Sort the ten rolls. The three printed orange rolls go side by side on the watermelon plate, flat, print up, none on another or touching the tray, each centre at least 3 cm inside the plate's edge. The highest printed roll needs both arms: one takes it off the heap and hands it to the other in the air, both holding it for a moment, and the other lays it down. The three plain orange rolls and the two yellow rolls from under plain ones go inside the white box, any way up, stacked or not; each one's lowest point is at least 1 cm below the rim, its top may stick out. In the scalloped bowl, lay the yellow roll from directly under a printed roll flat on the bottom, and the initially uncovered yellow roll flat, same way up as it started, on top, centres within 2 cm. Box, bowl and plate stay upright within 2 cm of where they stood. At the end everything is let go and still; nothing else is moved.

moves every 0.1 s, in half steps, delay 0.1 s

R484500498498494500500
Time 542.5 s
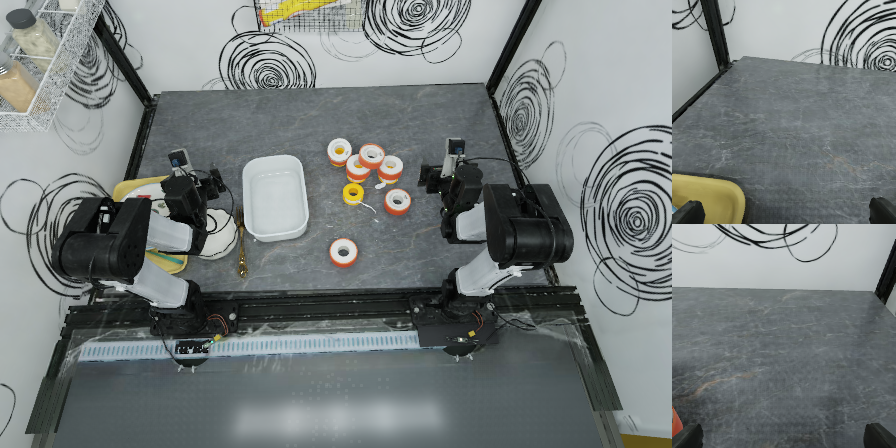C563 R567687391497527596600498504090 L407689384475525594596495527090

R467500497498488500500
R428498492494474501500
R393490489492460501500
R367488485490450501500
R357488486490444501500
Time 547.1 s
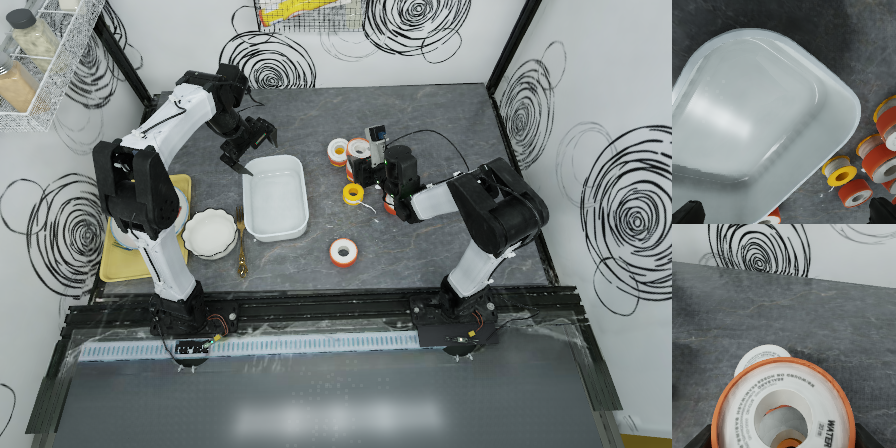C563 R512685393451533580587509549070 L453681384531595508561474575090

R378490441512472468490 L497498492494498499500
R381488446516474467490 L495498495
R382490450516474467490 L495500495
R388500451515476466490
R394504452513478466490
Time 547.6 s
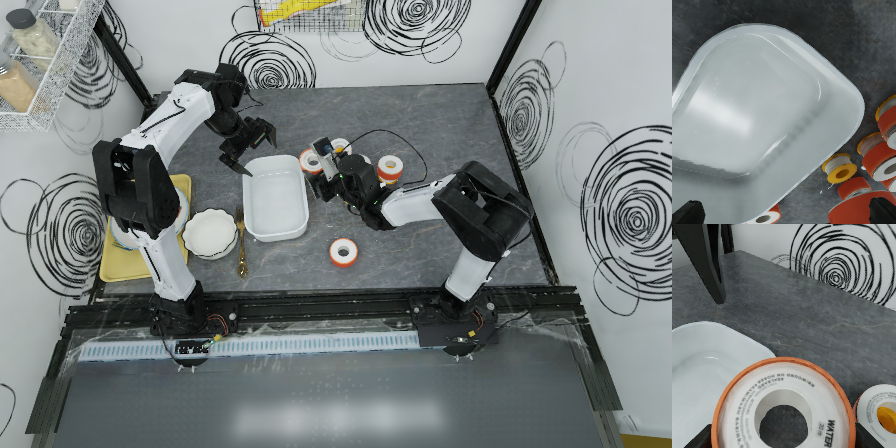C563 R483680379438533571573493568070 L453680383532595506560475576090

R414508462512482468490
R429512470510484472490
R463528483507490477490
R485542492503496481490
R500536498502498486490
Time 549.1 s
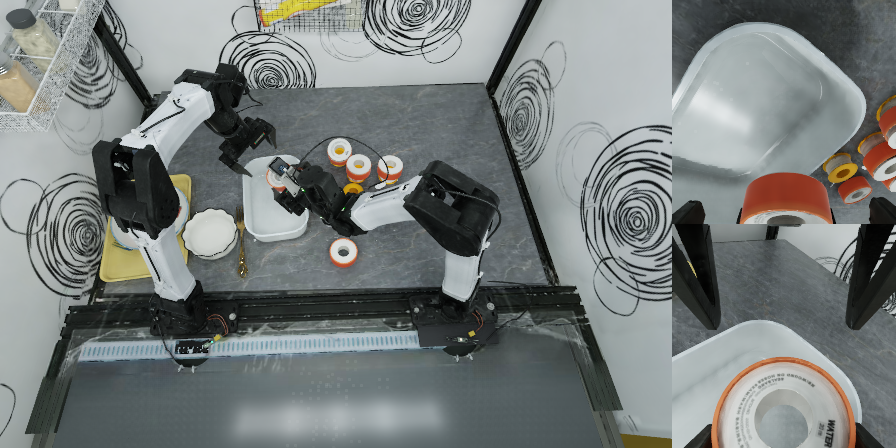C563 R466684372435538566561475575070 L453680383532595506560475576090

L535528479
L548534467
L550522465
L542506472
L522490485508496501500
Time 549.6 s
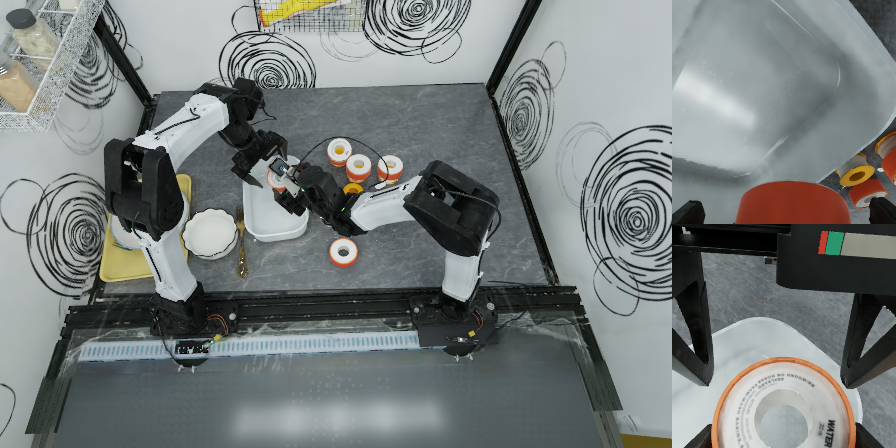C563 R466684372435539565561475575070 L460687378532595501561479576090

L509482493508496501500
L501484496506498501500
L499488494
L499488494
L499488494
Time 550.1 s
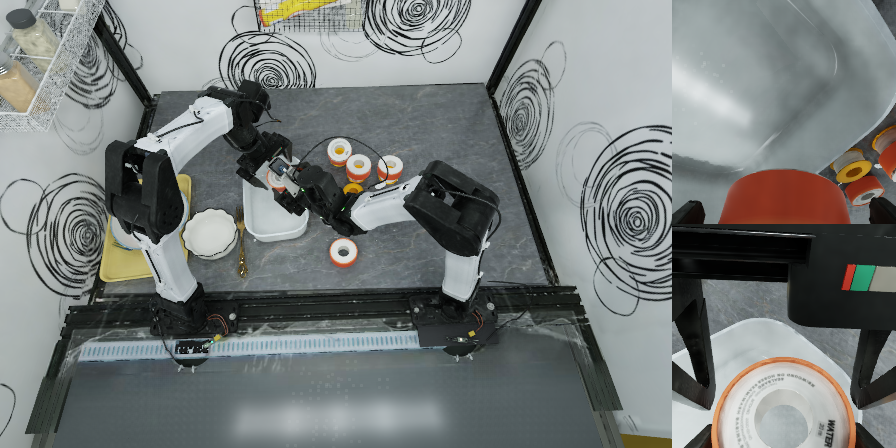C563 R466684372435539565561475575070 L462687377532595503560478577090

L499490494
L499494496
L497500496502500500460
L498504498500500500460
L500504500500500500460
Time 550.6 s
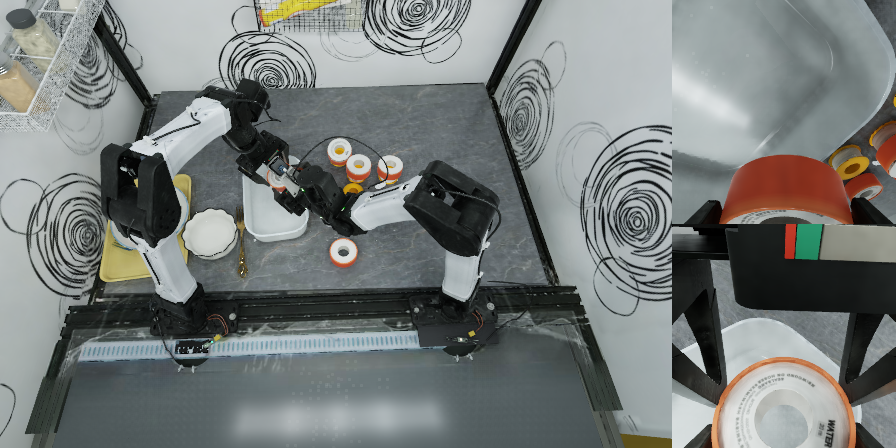C563 R466684372435539565561475575070 L462685376532595505560476576070

L500502502500500500460
L500502502500500500460
L500502502500500500460
hold
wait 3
R500498500500498500521
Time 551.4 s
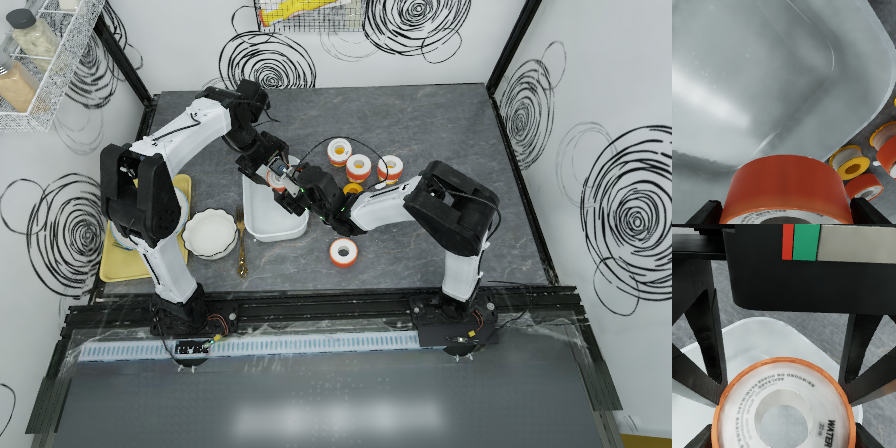C563 R466684372435539565561475575070 L462685376532595505560476576070

R500498500500498500521
R500498498500498500519
hold
R513496490 L487498506
R522494483 L474494516
R551492475496502499500 L440490517498514502490
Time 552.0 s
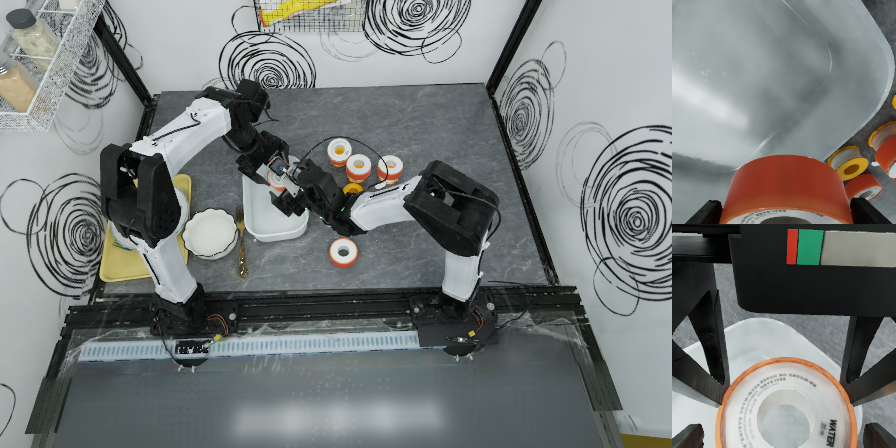C563 R466684372435539565561475575089 L462685377532595506560475576070

R576490469492504497500 L408488517497526507490
R601492486483506494500 L383494499495546511490
R614506504475508492500 L373502476494562515490
R628526530464512487500 L371506458490574518490
R632546534455512482500 L370506452491580520490
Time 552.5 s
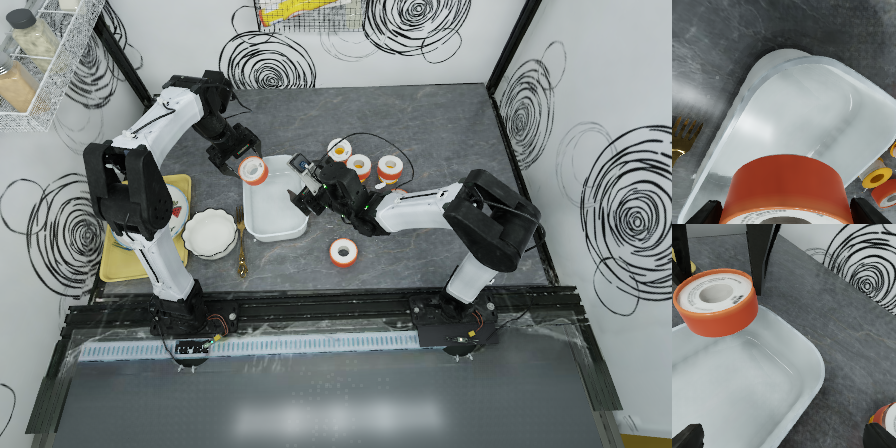C563 R481679371437542566563478574089 L442684380528596502573478565070

R628558530449510479500 L370504454493584519490
R621558529447508479500 L368504454492586517490
R613546530447506481500 L366502454490586518490
R611538531449504483500 L364502455490586518490
R609542525449502483500 L367510456491586520490
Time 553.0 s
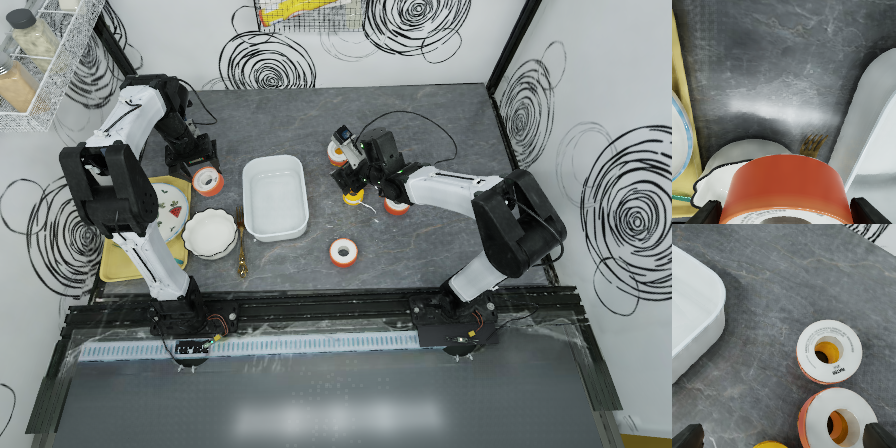C563 R506683385451563561572490569089 L416685372514599491595489528070

R608556519447502481500 L367518456490586518490
R600562510445502484500 L381542458490578516490
R594558507447500485500 L392560465492572515490
R579550499454500488500 L422574479495556511490
R566548493460498490500 L447578493499542508490
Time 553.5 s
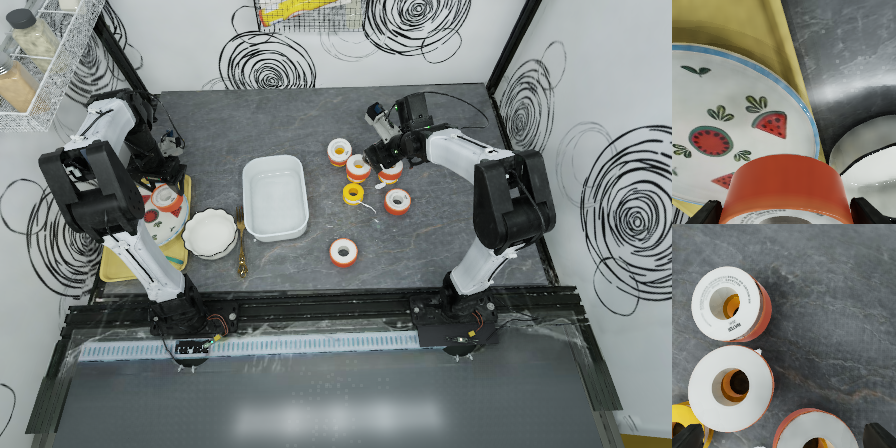C563 R528687398461579548577499564089 L392693364499598482599498486070

R539550478467496493500 L469566506503528506490
R520552473475494495500 L481556509505518503490
R508542469480494499500 L487538510502510502490
R502530473486496500500 L491522505
R502524473486498500500 L492514501
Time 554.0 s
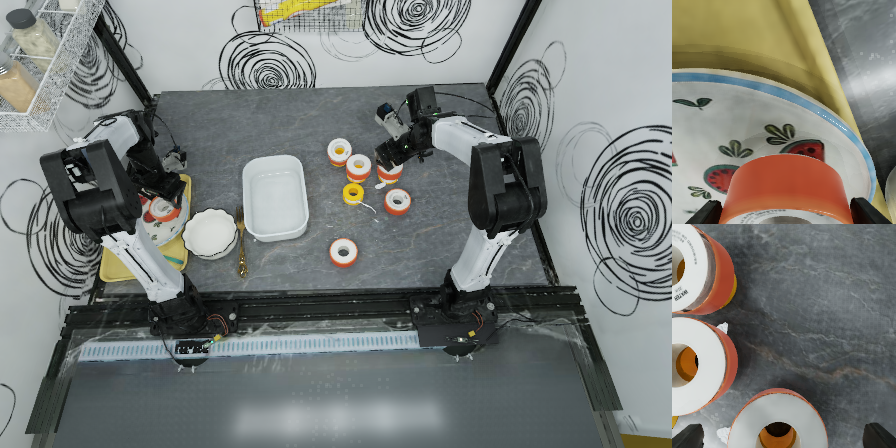C563 R534692400465585539577503563089 L387703364493599485596502471070

R503522475486498500500 L495510497
R503522475486498500500 L497510492
R505522475488498500500 L497510490
R503518479490498501500 L499508492
R504514483492500501500 L499506492
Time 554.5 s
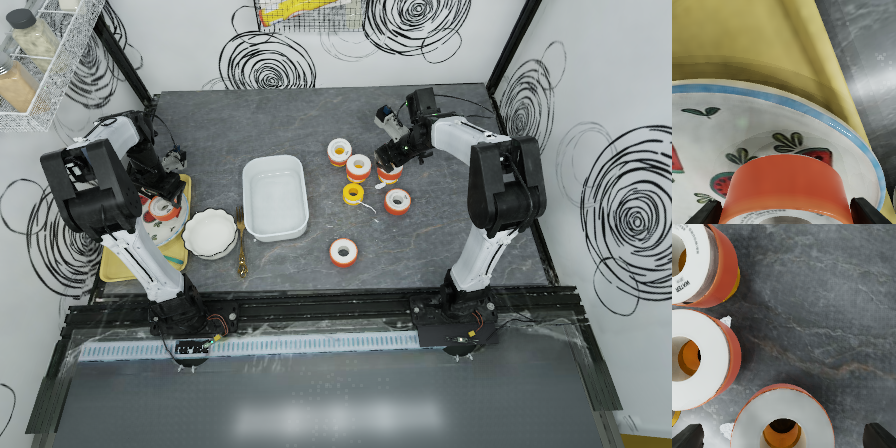C563 R534693399465586536577505564089 L386704364493599485595503470070

R502512488494500501500 L501502494
R501508492 L501500496
R501504496 L501500496
hold
hold
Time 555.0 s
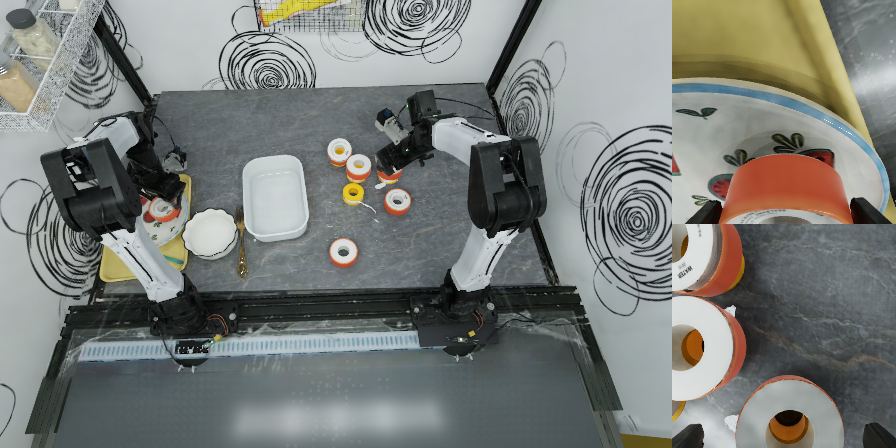C563 R535695397464587534577507564089 L386704364493599484595502470070

hold
hold
hold
hold
hold
R504508501498500500500 L500500500500500500514
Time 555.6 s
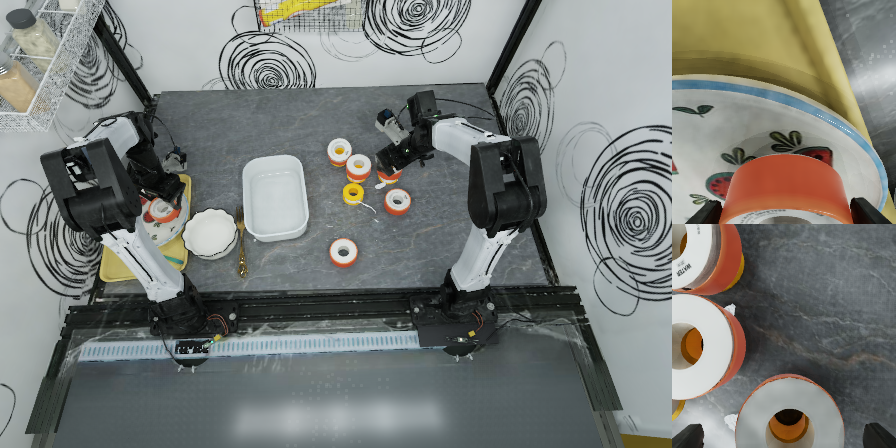C563 R535695397464587533577507564089 L386704363493598484595501470070

R506518501 L500500500500500500512
R506534499 L500498500500500500510
R502546498
R498540502 L500484502
R495530509 L500470502
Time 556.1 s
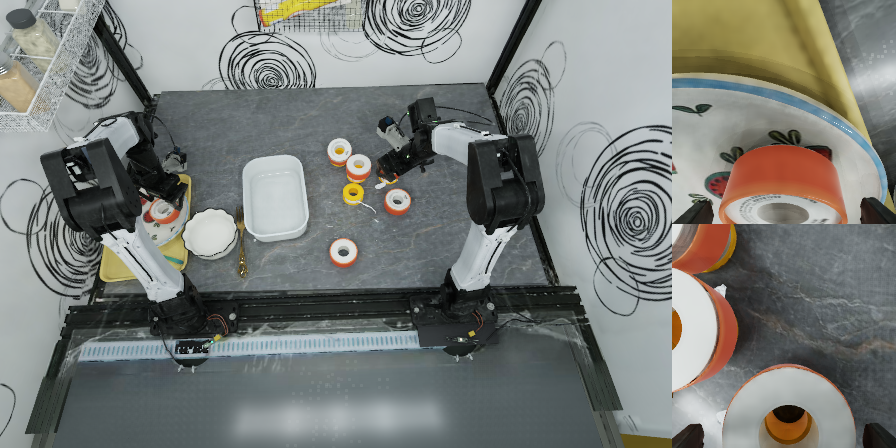C563 R536701395465589530577509563089 L387704363494598483595501470081

R494510517506500501500 L511440505510498499509
R494498517508500501500 L518414510522496497509
R494492515506498501500 L540410510539494490505
R494490515506500501500 L558412512557494486500
R494492513506500501500 L576436509566492481500
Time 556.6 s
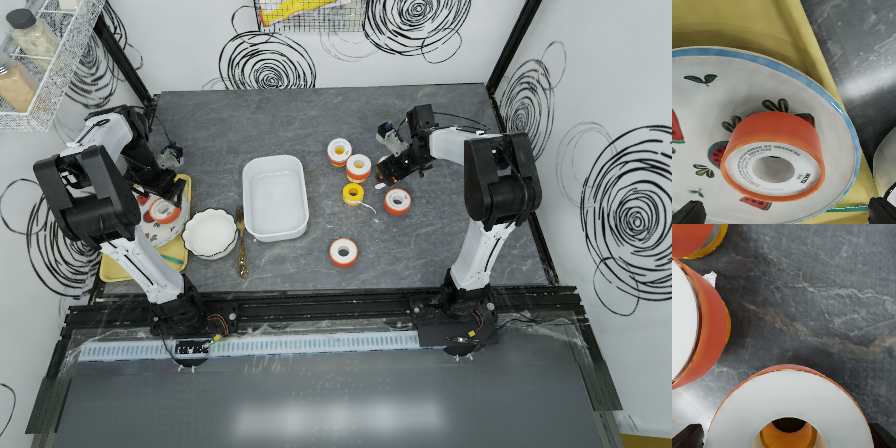C563 R536705395465589530577509563089 L389695362495599490596502471089

R494490513506500501500 L585458514569492476500
R495492511506500501460 L587468528573492475500
R497492508504500501460 L583466541575492475500
R499494506502500502460 L571462546572492478500
R499494504502500500460 L562458550568494480500
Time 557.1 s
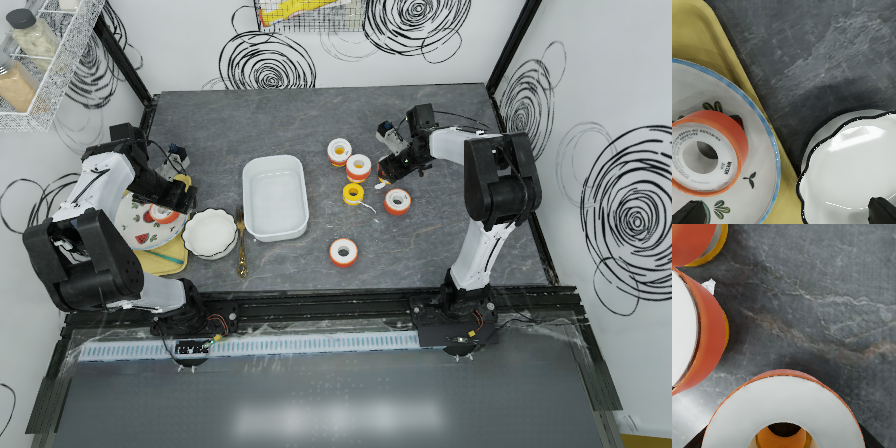C563 R536704396464588531577508563070 L403691356507597523597499477089

R499478504502500500460 L547460548556496484500
R499462504502500500460 L539462545549496487500
R501426504 L526464543537498491500
R500396498 L518466538527500492500
R476380489502504500490 L511468533521500495500
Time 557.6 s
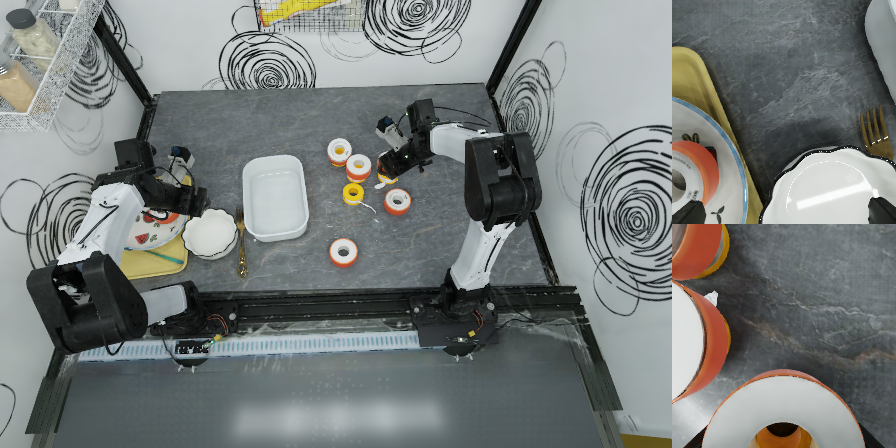C563 R536700397464588532577508563070 L410689359512589544598497480089

R457378480500508500490 L510470529520502495500
R416412463498516498490 L510472527518502497500
R389444457495524495490 L510472527518502497500
R376472455495530495490 L507474523516502498500
R378482467499538494490 L504480516512502498500
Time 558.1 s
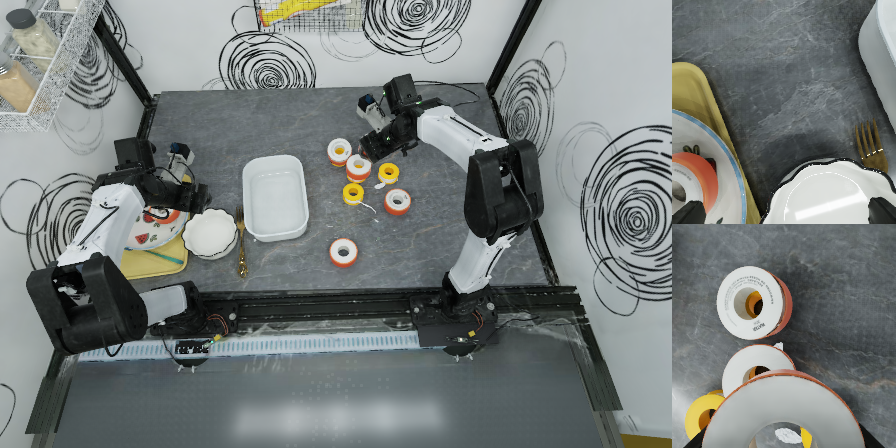C563 R518682395464586535578507563070 L411687361513587548598496480089

R384490480501544494490 L501488510508502499500
R385502486503546493490 L501494506
R385508486503546492490 L500496502
R387504488505546491490
R387500488507546491490
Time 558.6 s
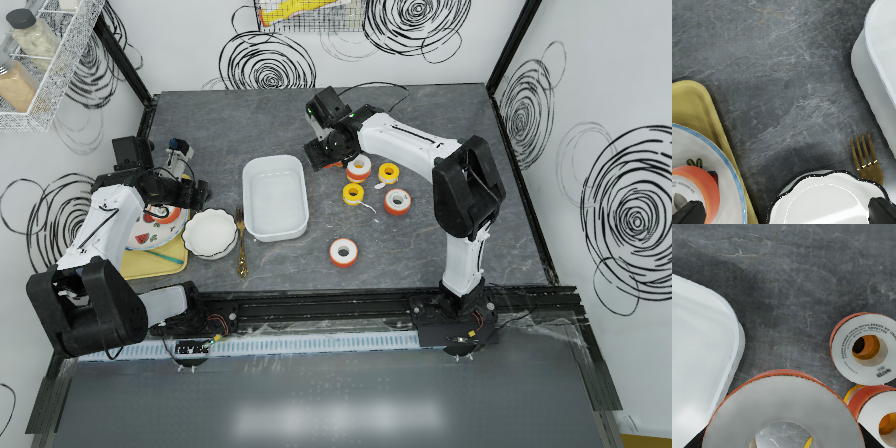C563 R487681388470586541586505551070 L412685363514584552598496479089

R391500487507546491490
R401516486507546491490
R411532484505544489490
R441564486504538487490
R466586491504532485490
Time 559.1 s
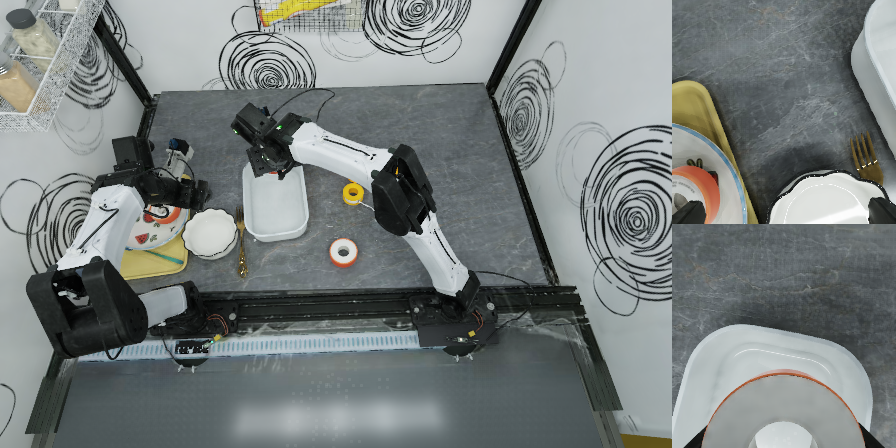C563 R456683384477585548594506535070 L412685363514584552598496479089

R503596495504526483490
R515590506506520487490
R518566512507514493490
R514552512510510497490
R508530513510508499490
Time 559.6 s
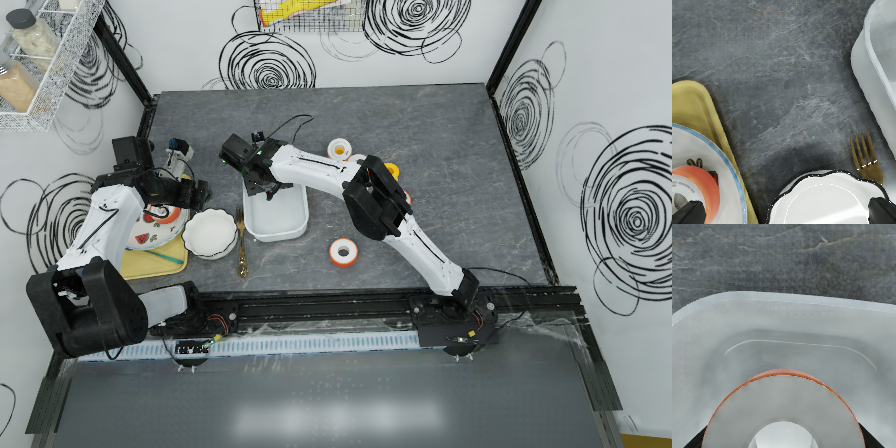C563 R453700381487587547597501525070 L412685363514584552598496479089

R508516513510506497490
R508504513510506497490
R510504511509506495490
R514506510507506493490
R515506508507506493490
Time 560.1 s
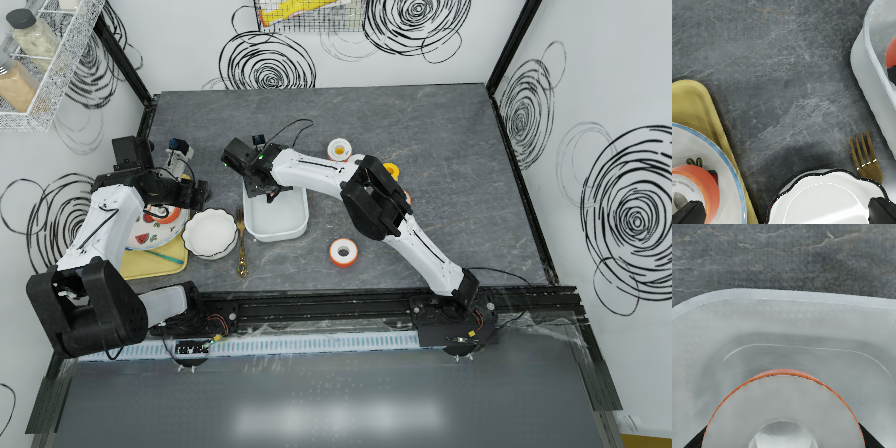C563 R453703382486586549597502525070 L412685363515584552598496479089

R513508506505506493490
R510508503503504493490
R506508501
R504504497
hold
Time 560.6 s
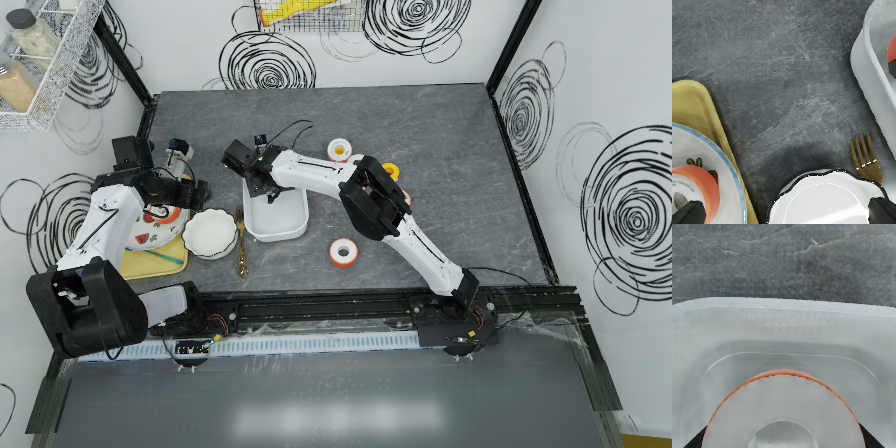C563 R454704383489585552598499522070 L412685363515584552598496479089

R501498496
R499496496
R497496496
R498496498
R498496498
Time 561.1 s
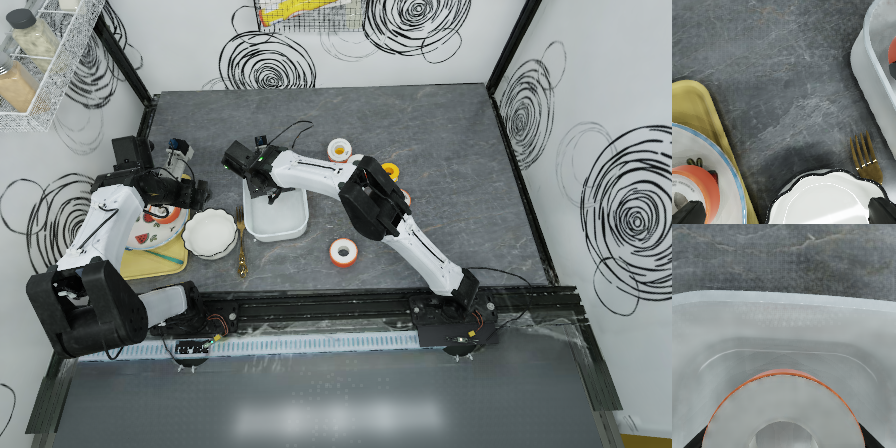C563 R455704383491585551598497522070 L412685363515584552598496479089

R496494501
R496494501
R496494501
R496496501
hold
hold
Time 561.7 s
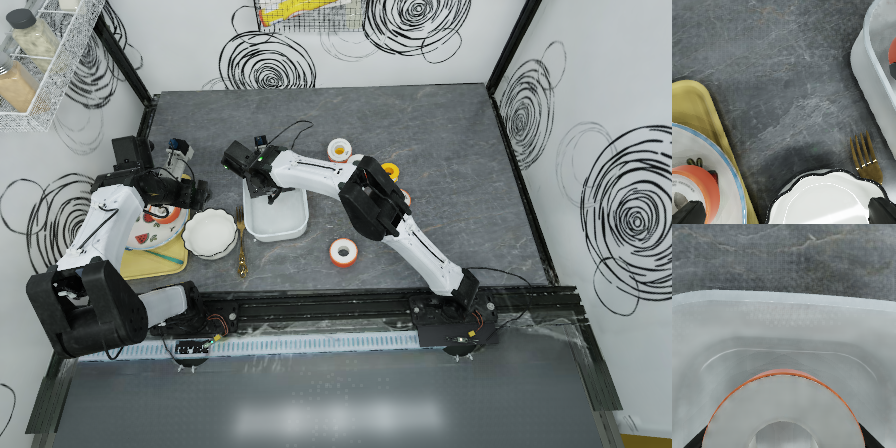C563 R455704383490585551597498522070 L412685363515584552598496479089

hold
R500508498
R500516498
R499526496
R501534494
R503532493
R501522496
R500514500
R500512500
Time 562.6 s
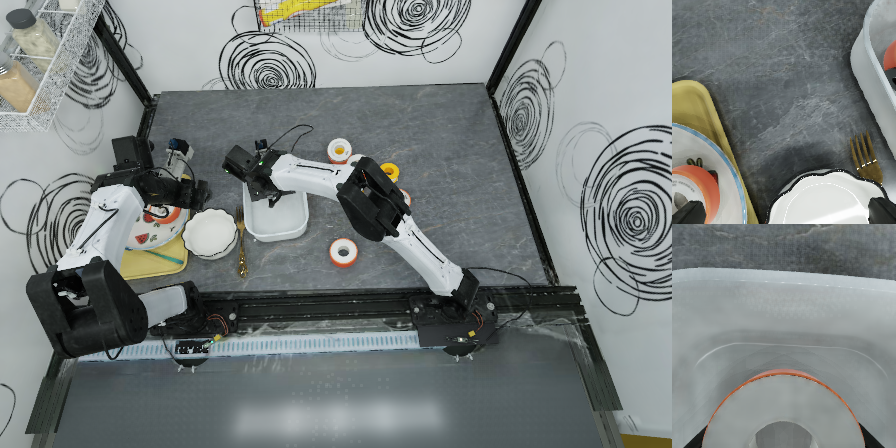C563 R455706382490585551597498523070 L412685363515584552598496479089

R502512500
R502512500
R502510498500500500514
R502506500500500500511
R502504500500500500509
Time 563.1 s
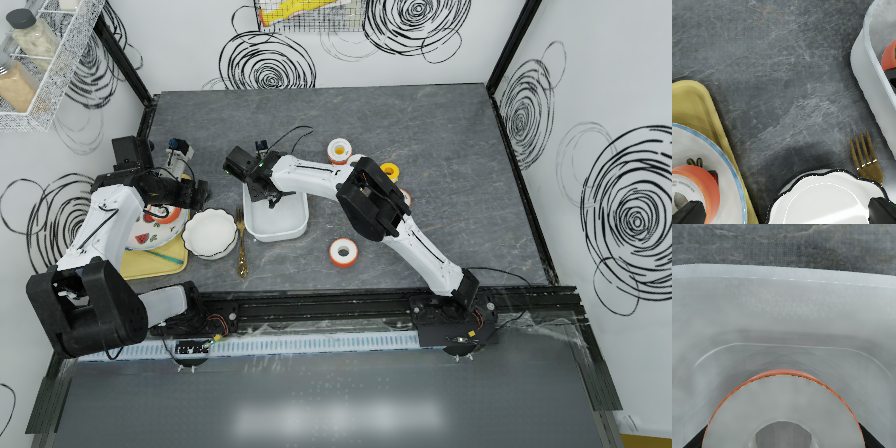C563 R455708382490585551597498522076 L412685363515584552598496479089

hold
R500484500
R502466500
R502428498
R502390498
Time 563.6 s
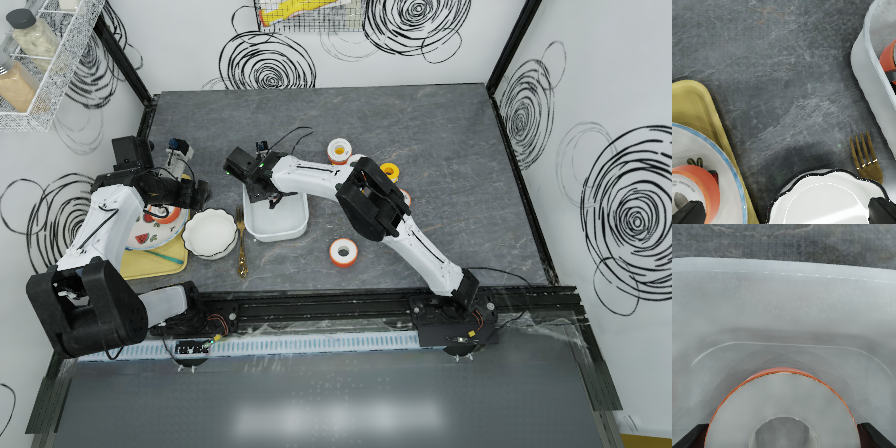C563 R455707382490585551597498522081 L412685363514584552598496479089

R516368484498496500500
R539368464493494497500
R576394426487486492509 L513500508500506502500
R595414404483480492509 L526500514502510502500
R609450384480474491506 L559498530505524503500
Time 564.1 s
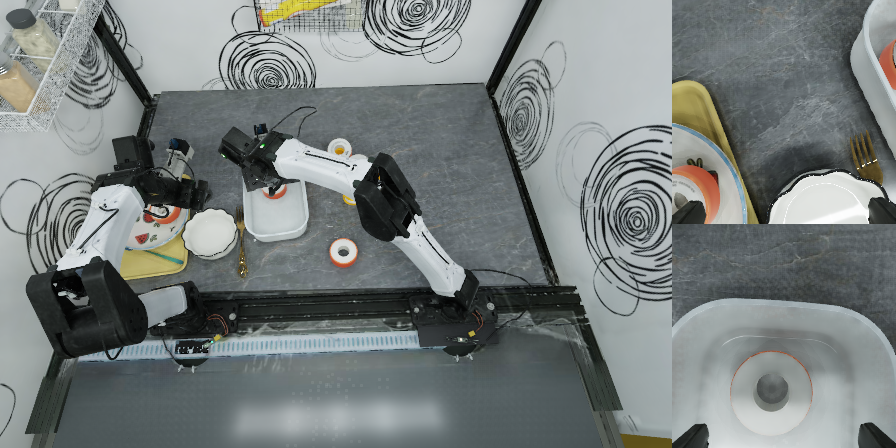C563 R460689378490586549597498524086 L413685363515584552597497478089

R601474385479470495500 L581500545508534503500
R595494387479470497500 L604498562511546505500
R589500390480470499500 L615496570515550506500
R585500391480470501500 L624494577517554506500
R583496391480468503500 L626492579519556505500
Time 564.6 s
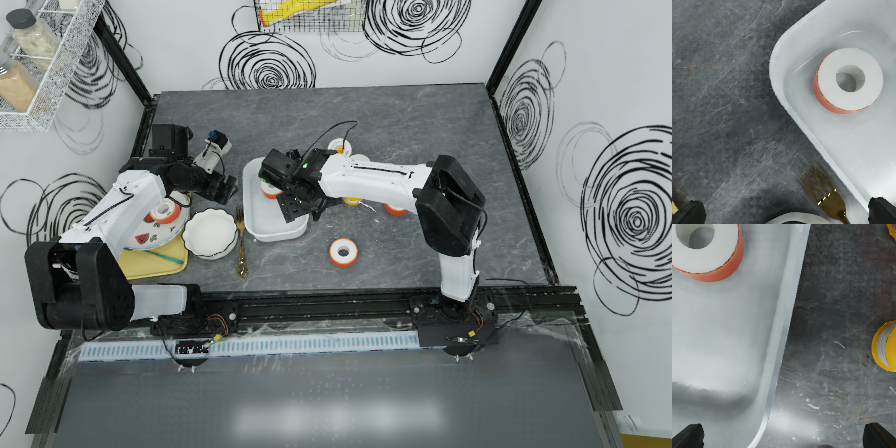C563 R484688355492593535592494538089 L432685371527583548587500451089

R580510396482470503500 L627492581519556505500
R577522400482472501500 L630492578519558505500
R556544423484478500500 L634494574519562503500
R537558444488482502500 L637496569517564504500
R512552470493488505500 L637500567515564504500
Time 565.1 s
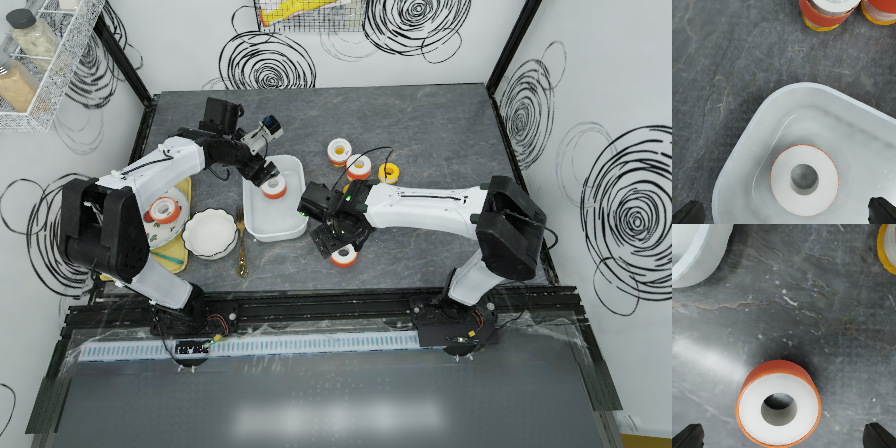C563 R502695336491597523586496552089 L458683386540580544562511423089

R496540484495490507500 L640502563514564502500
R483512496499492510500 L639508557511566505500
R482502499499494510500 L636514549509566505500
R492498497499494504500 L629530542505564507500
R495498495496494503500 L622546533503564508500
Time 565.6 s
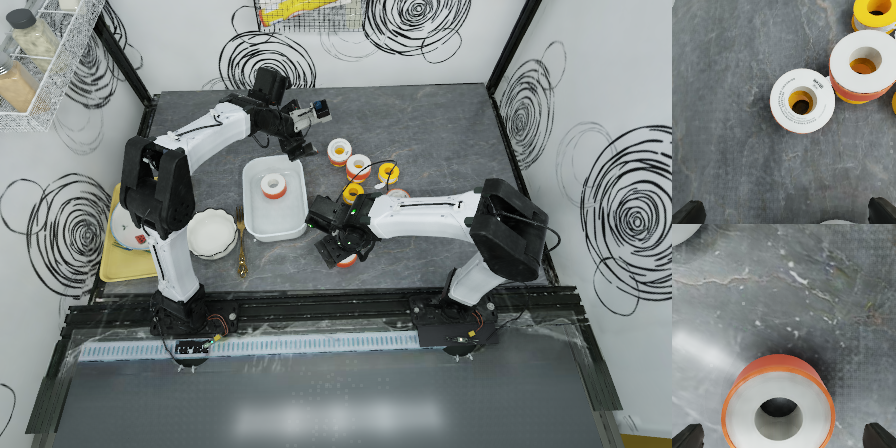C563 R503701334488597522584498554089 L485680402553577536528524407089

R499498492496496501500 L591574515497552507500
R499498492 L563594501493540507500
R501498494 L530596484491524505500
R501498496 L518580485492516501500
L514554486493510497500
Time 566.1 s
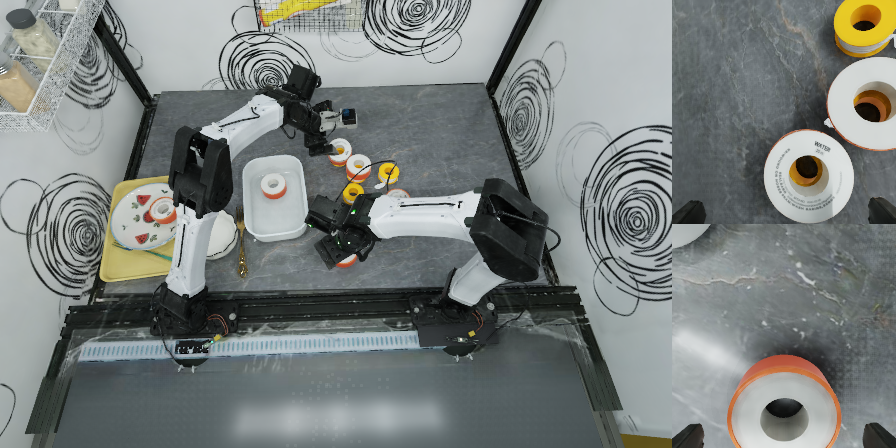C563 R503701334487597521584500555089 L499690408557578525503528404089

L514542488493508497500
L512542486492506497500
L510542484490506497500
L510542484490506497500
L510544484490504497500
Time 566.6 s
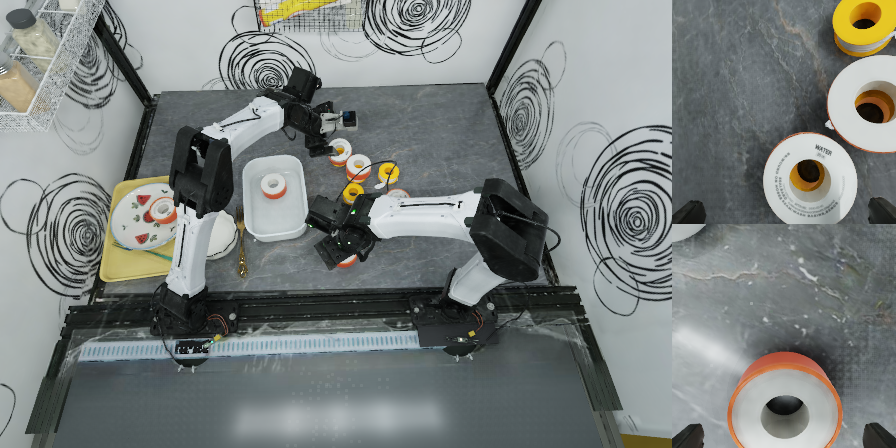C563 R503702333487597520583499555089 L500691408558577525501530405089

L508540485490504499500
R498496502 L505526489492502501500
R498496502 L503508495
R498496502 L502496498
R496496503 L500494500
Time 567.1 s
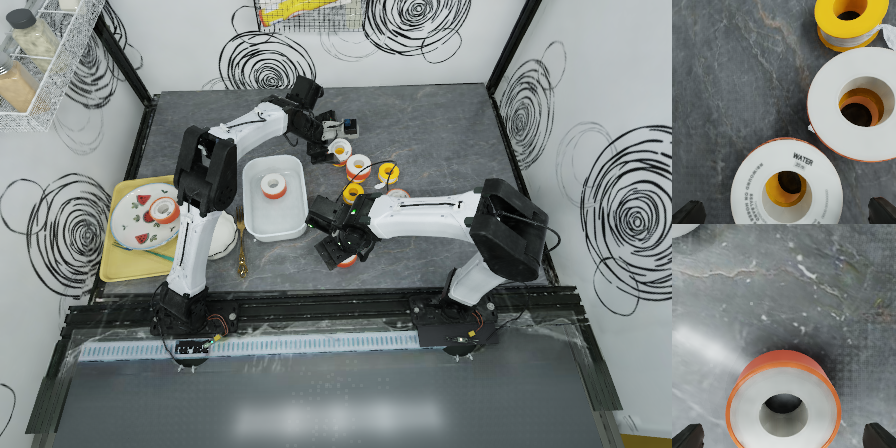C563 R503702333488597520583499555089 L501697406559578520499525403089

R496496503 L500494500
R498498502 L498494500
R498498502 L498494500
L500494500
L500494502
L500494502
L500492502
L501492504
L501492504
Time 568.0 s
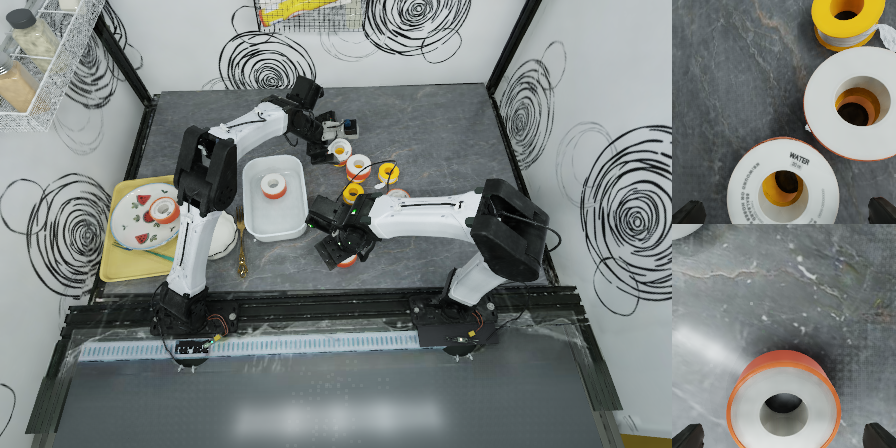C563 R503701333488597520583499555089 L501697406559579519499524403089

L501494504
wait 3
L501510504
L503522508
L508544515
L513564520
L511572521
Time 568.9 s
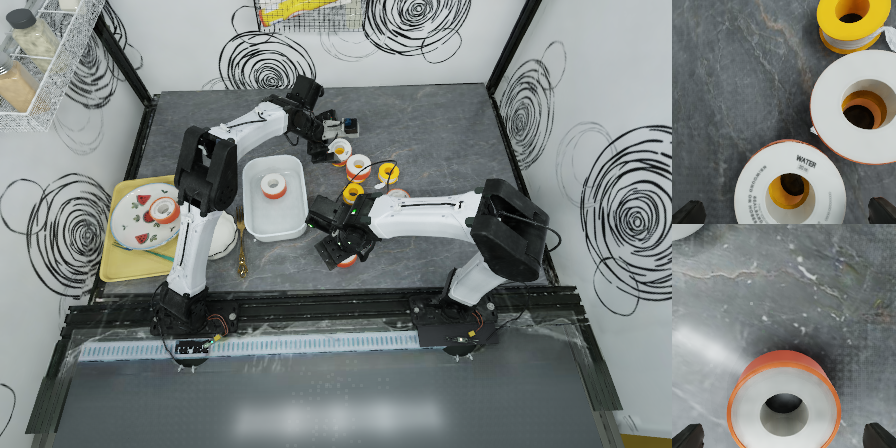C563 R503701333488597520583499555089 L501698407559578520499526403089

L510564517
L508536515
L506516513
R498508500 L506508511
R498518500 L503510508
